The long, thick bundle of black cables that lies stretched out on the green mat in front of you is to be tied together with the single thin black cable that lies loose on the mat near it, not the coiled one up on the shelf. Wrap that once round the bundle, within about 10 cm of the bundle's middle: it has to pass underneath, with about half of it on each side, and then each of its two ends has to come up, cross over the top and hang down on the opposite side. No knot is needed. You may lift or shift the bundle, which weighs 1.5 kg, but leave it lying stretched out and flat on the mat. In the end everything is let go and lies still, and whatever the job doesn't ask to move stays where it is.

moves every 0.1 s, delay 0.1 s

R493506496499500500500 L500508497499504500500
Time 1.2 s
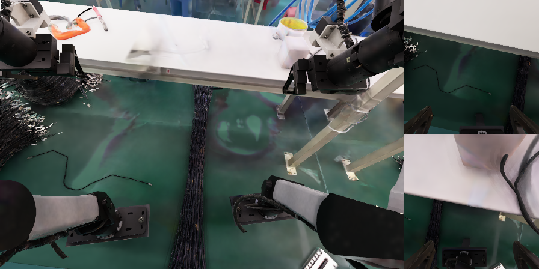C557 R559571329491588547599504511093 L420570332497590544599499511093

R486511491498500500500 L500517494499508500500
R471525481495501499500 L500537487497518500500
R461534472493503498500 L500549482498526500500
R455544467492507498500 L502560480498535500500
R457548468493512497500 L504564482499542501500
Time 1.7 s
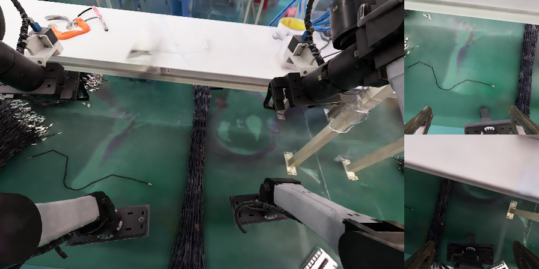C557 R543581320487591539597505522093 L419588325505593535600497494093

R461554474494518497500 L505567488500547502488
R464556480496522498500 L504568492501550504488
R465560486498524499500 L503569496501551506481
R463561489499523500500 L502571499501551506487
R460562491500521501500 L500572500501551507481
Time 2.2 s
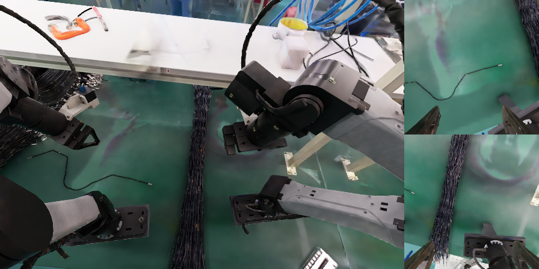C557 R525606306494596527599502516093 L422619318520596519582494443069

R456562491501520502500 L499572500501550508487
R454563490501517503500 L497573499501550509480
R451563490501516505500 L496574499500549509486
R454566490500514506500 L495576500501545509486
R456569489498512507500 L495577500502541509492
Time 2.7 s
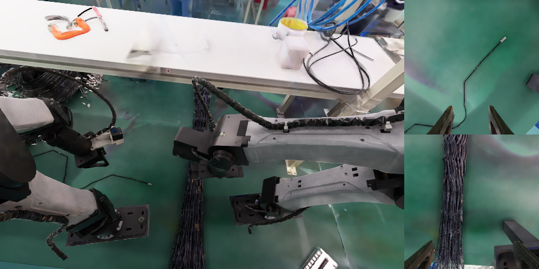C557 R509635299503597522600497503093 L424650314522598501538493408040

R464569488496510507500 L494573502503533508494
R469567488495508507500 L494568504504526507500
R476550492496506507500 L493550508506518506500
R481536494497504506500 L494535507505513505500
R487518497499502506500 L496517507505509503500
